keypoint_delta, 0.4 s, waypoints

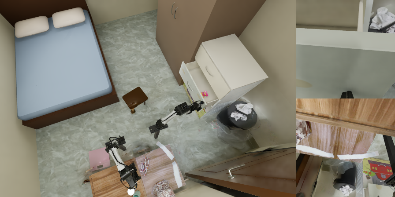R -95 1458 -56, 37 92 10, -48 10 87, 93. L 638 1691 654, 84 34 43, 46 0 -89, 0. Camera 1778, 0 92 40, 100 0 0

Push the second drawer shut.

R500500500502500496498500504 L587521534505487499506487500
